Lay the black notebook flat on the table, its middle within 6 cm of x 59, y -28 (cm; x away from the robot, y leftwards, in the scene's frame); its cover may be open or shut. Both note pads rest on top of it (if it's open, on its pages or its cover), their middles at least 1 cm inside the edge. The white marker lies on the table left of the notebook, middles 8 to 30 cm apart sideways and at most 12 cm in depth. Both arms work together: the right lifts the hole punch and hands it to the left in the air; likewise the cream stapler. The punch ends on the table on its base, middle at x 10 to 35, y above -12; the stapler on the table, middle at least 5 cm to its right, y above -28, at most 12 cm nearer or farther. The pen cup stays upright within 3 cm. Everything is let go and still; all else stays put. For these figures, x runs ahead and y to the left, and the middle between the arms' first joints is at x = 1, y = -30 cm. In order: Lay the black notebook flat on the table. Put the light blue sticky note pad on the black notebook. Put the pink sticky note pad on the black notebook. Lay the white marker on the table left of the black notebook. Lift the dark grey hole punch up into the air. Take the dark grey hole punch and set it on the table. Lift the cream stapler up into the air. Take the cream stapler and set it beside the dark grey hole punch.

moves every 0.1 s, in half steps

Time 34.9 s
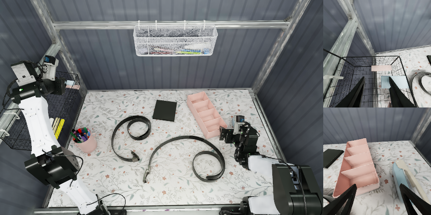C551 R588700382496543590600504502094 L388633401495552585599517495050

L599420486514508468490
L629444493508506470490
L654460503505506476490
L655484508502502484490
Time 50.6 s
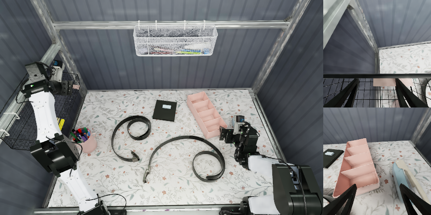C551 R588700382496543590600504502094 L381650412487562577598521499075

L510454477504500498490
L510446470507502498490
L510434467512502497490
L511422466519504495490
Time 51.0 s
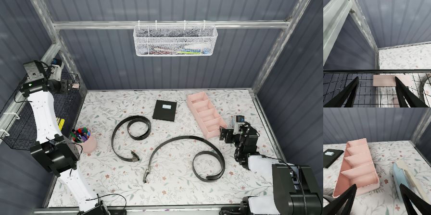C551 R588700382496543590600504502094 L382647411488562578598521499075

L516404462525504497490
L515392458530504498490
L513416467523504500490
L512444481514504501490
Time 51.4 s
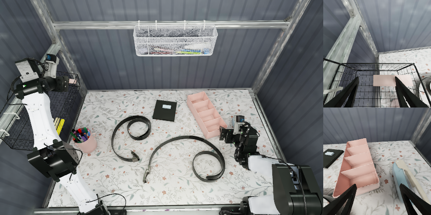C551 R588700382496543590600504502094 L384637407489554583598521500075

L509472489507504500490
L507482490
L506482489
L506482489
L506482489
L507482490
L507482490
L506482489
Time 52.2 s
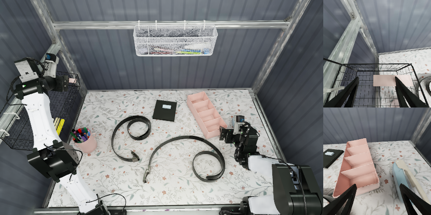C551 R588700382496543590600504502094 L384636407490554584598521499075

L505482491
L505482491
L505482491
L505482491
L505482491
L503482490
L503482490
L500484490
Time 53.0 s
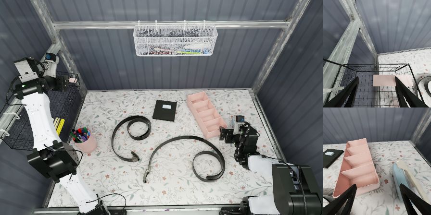C551 R588700382496543590600504502094 L385635407491553584598520498075

L499488492
L499490492
L499490492
L519470489505504491490
L538450484509508482490
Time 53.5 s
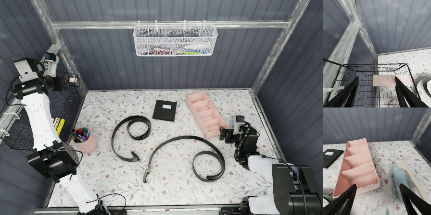C551 R588700382496543590600504502094 L386634407492552585598519497075

L578436484511510473490
L609438490510510467490
L638460498505508471490
L661472510503506477490
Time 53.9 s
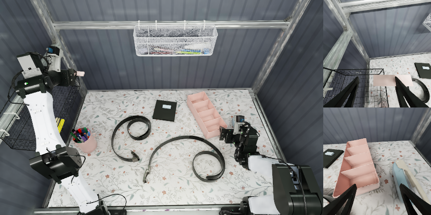C551 R588700382496543590600504502094 L402626406504548588599507492075

L659498514498502483490
L638522520497494488490
L615552521495490494490
L603568521495488496490
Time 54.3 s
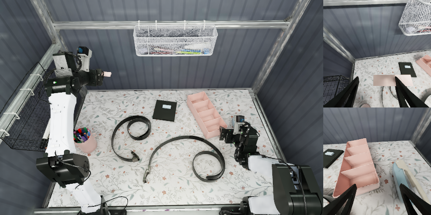C551 R588700382496543590600504502094 L429631408512552585599500486075

L593578516498488499490
L586578516502490501490
L583578513503492502490
L582576515506492502490
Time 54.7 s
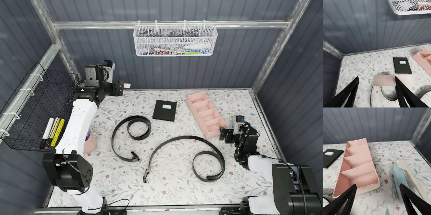C551 R588700382496543590600504502094 L447649408514558580599499484075

L582576515506494502490
L586578513506494502490
L585578517507494500490
L587588521504494501490
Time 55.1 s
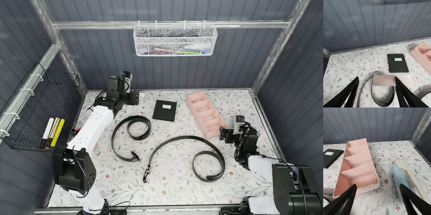C551 R588700382496543590600504502094 L462662408515559579598499481075

L583600526502494501490
L580616531499492502490
L571624532496492502490
L566620533498492503490
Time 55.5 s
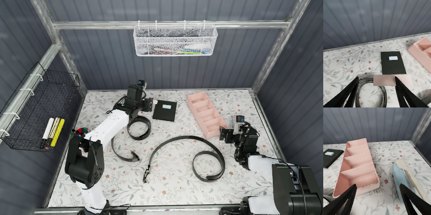C551 R588700382496543590600504502094 L478680410517561578598499479075

L562612535498492503490
L562612535498490503490
L562614535498490503490
L562610538499492502490
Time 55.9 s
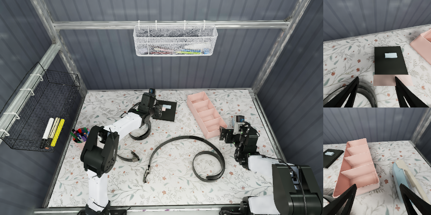C551 R588700382496543590600504502094 L489699414516565574598500479075

L554588541502492501490
L545572540504492501490
L529552535506490499490
L519546527504492501490
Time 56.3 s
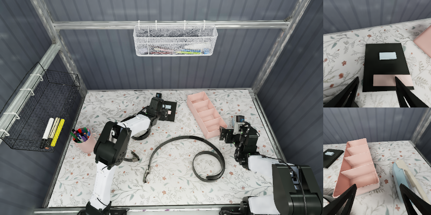C551 R588700382496543590600504502094 L495711418515566574598499480075

L510544523504492501490
L507544523503494502490
L505536516503494502490
L503526512503494502490
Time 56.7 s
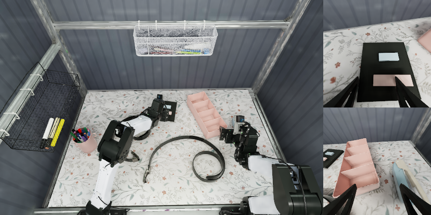C551 R588700382496543590600504502094 L496715420515565574598499481075

L501516508503494502490
L501512508503494502490
L500516507502494504490
L501516506502494504490
L501516506502494504490
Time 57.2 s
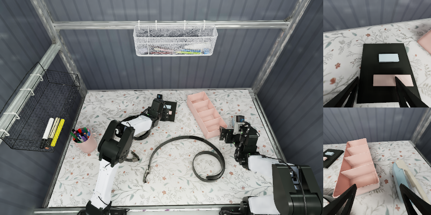C551 R588700382496543590600504502094 L497715420515564575598499481075

L501516506502496504490
L501518506
L502518504
L500518503499496504490
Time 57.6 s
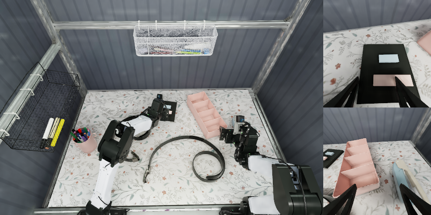C551 R588700382496543590600504502094 L497715421515564575598499481075

L500520503499496504490
L500520503499496504490
L500520503499496504490
L500520503499496504490
L500520503499496504490
L500518503
L500514500
L500506500
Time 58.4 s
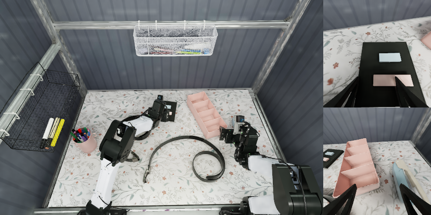C551 R588700382496543590600504502094 L497717421513565575598500482075

hold
hold
L499500502500498500516
L502500501500498500516
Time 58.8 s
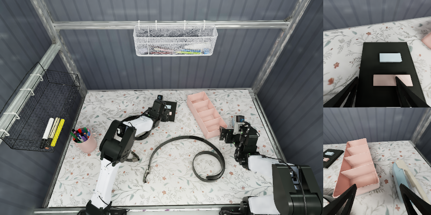C551 R588700382496543590600504502094 L496717421513565575599501483083

L502500501500500500512
hold
L498504499
L498504499
L498504499
L498504499
L493480492
L488456486
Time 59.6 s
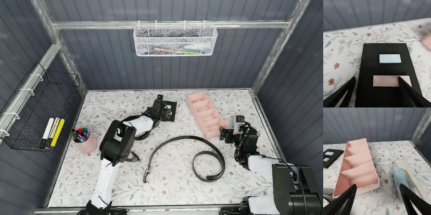C551 R588700382496543590600504502094 L497717421513565575599501483089

L476426469
L464394455
L447370431501498498488
L436368416501498498488
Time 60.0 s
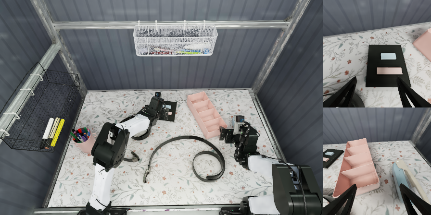C551 R588700382496543590600504502094 L493703414513564576599500483082

R504496488492494497500 L427386398497498500484
R510492477486490495500 L419404395493498502490
R516484459475480490500 L413414393490498503485
R521476450469474488500 L413416393488498503490
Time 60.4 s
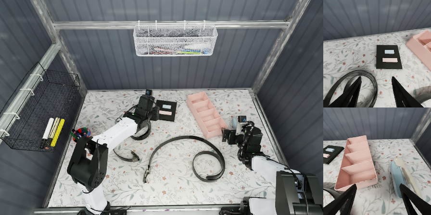C551 R590698379494548588600502506094 L483684400512563577599500485062

R516482439460468487493 L414420389488500503486
R509500426453462486493 L417422385488500503490
R506514416445460486494 L415430384486502505485
R504516410443460486500 L414434386485502506490
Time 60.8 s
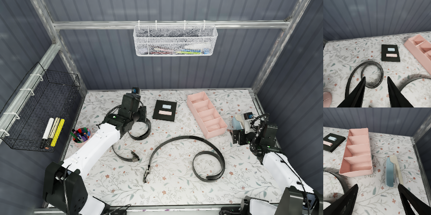C551 R596692372488562577598495519086 L471666386511562578599498487043

R504510407444460487495 L407438391485502506489
R502504406446458489500 L405436394487502507493
R504506402446458489500 L404426401491502505500
R506508401446458489500 L405416404495502504500
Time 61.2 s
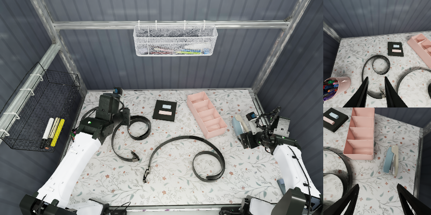C551 R600689363485578560593492535083 L455654374507564577600500491034

R507514399446458489495 L403414410496502502500
R510512399449458488495 L403420413496502502500
R517512399451456485500 L406426415496504502500
R521512400453456482500 L412430415496508502500
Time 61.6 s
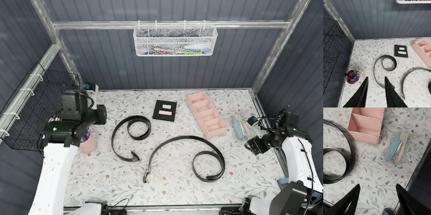C551 R604689353483590541585492552078 L436637364501561579600500498034

R526514401457456480500 L413432416496510502500
R527514402459454478500 L417432418496510502500
R532516403461454478500 L415450427493512502500
R535514408463454476500 L412470437492512501500
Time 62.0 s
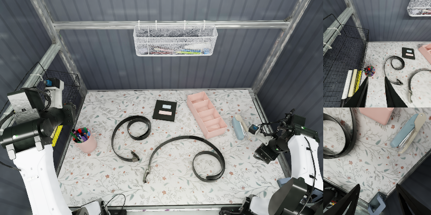C551 R611691342490596525572490568078 L414623354493559580600503506034

R536514407463454476500 L410496446489512501500
R537512410465452476500 L411504455490512503500
R537512410465452476500 L415510463491512505500
R537512410465452476500 L412510470494510508500
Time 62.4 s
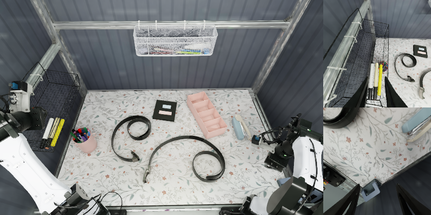C551 R618692333502599512556489582078 L392622348486563576599507512034

R532512406464454478500 L435528483491508505500
R531512408464456478500 L455542493486508505500
R523520417468462483500 L489558504482508501500
R516528429471470488500 L503570510478506499500
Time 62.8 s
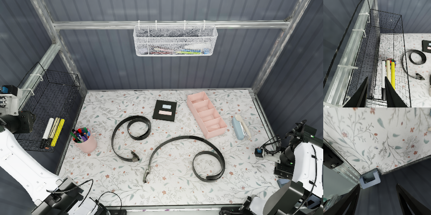C551 R624695323513599502539493592078 L383629347485568571599510511034

R510536447478478493500 L507574513477504497500
R509538462484486495500 L507564510480502500500
R504526472487490497500 L504538505488500503500
R499514479491494498500 L501520498493498502500
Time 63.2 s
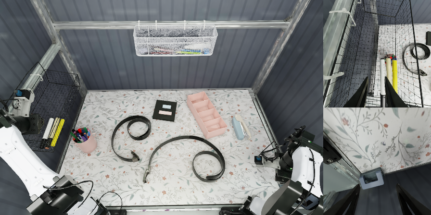C551 R627700320517599498533496594078 L383638350487576564599510508034

R495504481492496501500 L504504495
R491504478490498503500 L508502493
R488504476489498504500 L511502496
R487504477491498505500 L512502494
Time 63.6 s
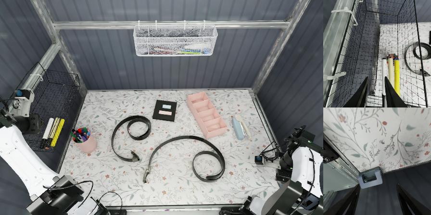C551 R627700320518598499532495595078 L382638350485576563599512509034

R487504477491498505500 L514502495
R487504477491498505500 L514502495
R487504477491498505500 L514502495
R487504477491500505500 L514502495
R485504476491500505500 L514502495
R485504476491500505500 L514502495
R485504476491500505500 L514498495
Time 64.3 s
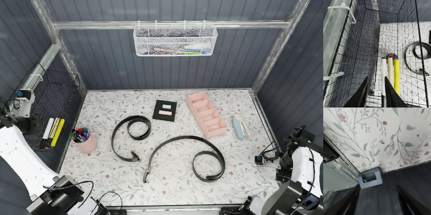C551 R627699321519598499532495595078 L383639349485577562599511509034

R485504476491500505500 L511494496
R485504476491500505500 L510494497
R487504477491500505500 L508496499
R489504481492500504500 L507496498
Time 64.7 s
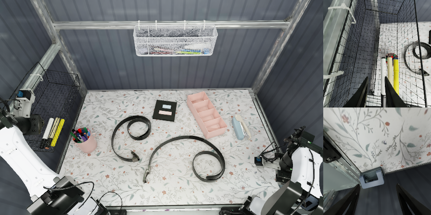C551 R627700319518598497532497595078 L383639349485577563599511509034

R493504487495500504500 L507496498
R495502491 L508496499
R495502491 L508496499
R496502492 L508496499
R496502492 L507496498
R495500494 L508496499
R495502494 L508496499
R495502494 L507496498
R495502494 L506498499
R495502494 L506498499
R495502494 L506498499
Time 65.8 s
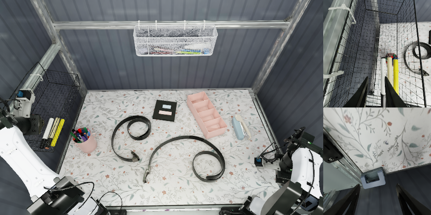C551 R626700318517598496532498595078 L383639349485576563599512509034

R495500494 L506498499
R496500495 L506498499
L506498499
L506498499
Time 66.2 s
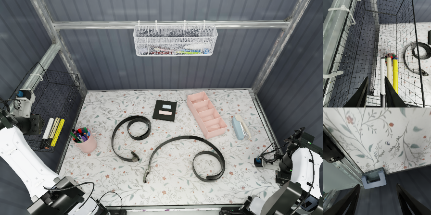C551 R626700318517599496532499595078 L383639349486576563599511509034

hold
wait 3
R504500501500508500500
R510502500500518500500
R517502498500534500500
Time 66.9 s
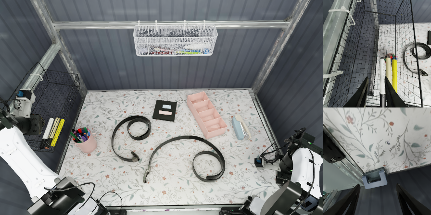C551 R626700317516599495535499594078 L384639349486576564599511509034

R523504500500546500500
R529502502498554499500
R534498506501558498500
R535496507502562497500
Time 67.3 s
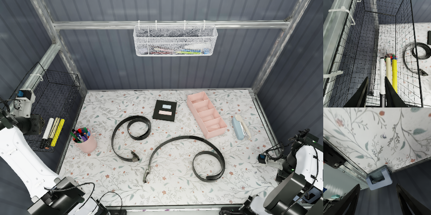C551 R630702316513599490556501583078 L384639349486576564599511509034

R534496506502562497500
R532498504501562496500
R532498504501562496500
R532500504501562496500
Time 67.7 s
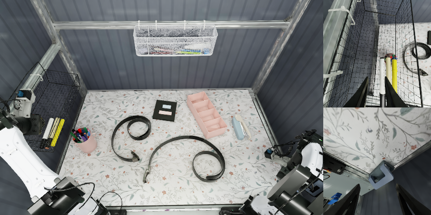C551 R634702316510599486578501563078 L384639349486576564599511509034

R532498504502562497500
R532500504502562497500
R532500504501564498500
R531500506501562498504
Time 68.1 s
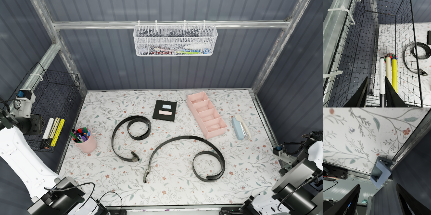C551 R639703315506598483592501538079 L384639349486576563599511509034

R528500506501562498500
R524514505501554498500 L501514506494500498500
R520530507501546498500 L503530510488498499500
R513550510503532500500 L502544514484498498500
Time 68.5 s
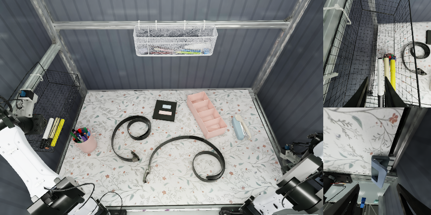C551 R642705314502598480599501515081 L386641350488578562599509507034

R512566514504520498500 L495552514480494500500
R507576513506512499500 L486544512482492504500
R512576517507508498500 L480540513484492505500
R515562519508506496500 L477536513485492503500
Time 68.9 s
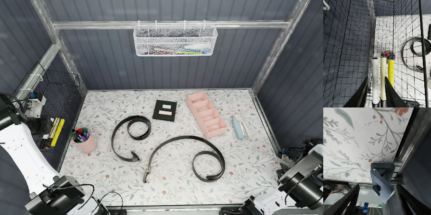C551 R641715313500598479599503511081 L387647351489583555599508507034

R517550521508506493500 L475534513486492505500
R518540519508506493500 L477532513486494505500
R515538517506504495500 L479530511488494503500
R512530517505504496500 L480524510491496505500
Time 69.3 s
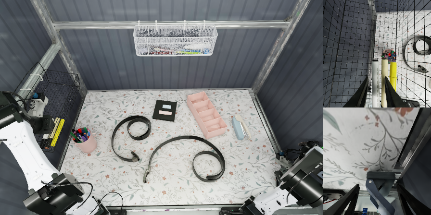C551 R642720314501598480599501510081 L387649353488584552599509508034

R509522515504504498500 L481524508490496503500
R509514515504504498500 L481524505490496503500
R506512512504504498500 L482524504492496501500
R504510511 L482524504492496501500
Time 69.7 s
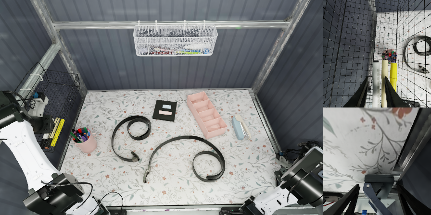C551 R642721314502598481599500510081 L387649353487584552599510508034

R504510511 L482524504492496501500
R504510511 L482524504492496501500
R503510510 L482524504492496501500
R504510511 L485524503490496500500
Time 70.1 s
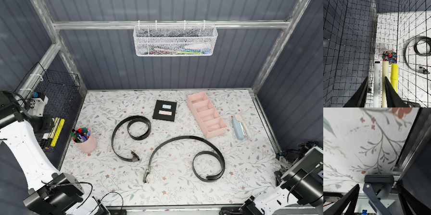C551 R643721314502598481599500510081 L386649354487584553599510508034

R503510510 L488524503490498500500
R503510510 L491524498490498497500
R503510510 L501510496494500498500
R503510510 L502506494
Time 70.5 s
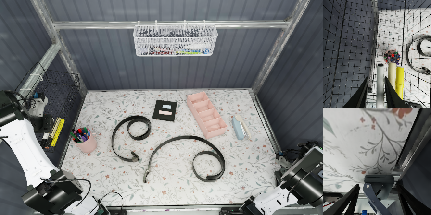C551 R643721314502598481600500510081 L384651354486585550599511509034

R503510510 L502506494
R503508510 L502506494
R502506507 L502506494
R502502504 L504506495
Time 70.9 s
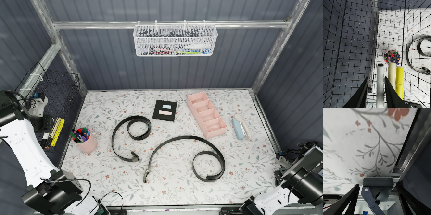C551 R643722315502598481600499508081 L384651354486585550599511509034

L502506494
L502506494
L502506494
L502506494
L502506494
R500500503502500501460 L502506494497500498466
R500500503502500501460 L504504495497500498466
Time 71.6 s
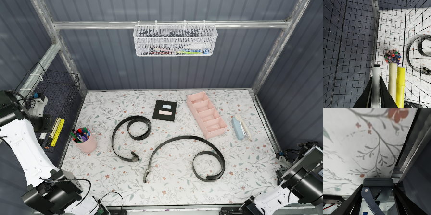C551 R643722315502598482600500508059 L384652354485585550599512510015

R500500503500500500460 L505504494497500498486
R502500501500500500460 L505504494497500498486
R502500501500500500460 L505504494497500498486
R502500501500500500460 L505504494
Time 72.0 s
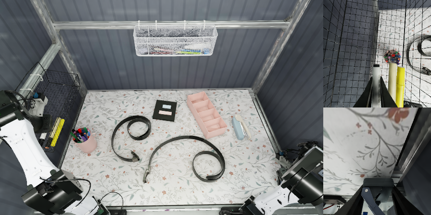C551 R643722315502598482600500508056 L384652354485585550599511510015

L505504494
L505504494
L505504494
L505504494
L505492494
L504478495
R503482502 L502462497502500497490
R505466504501500498490 L502446497507500498490
R501452506 L506418502522500501490
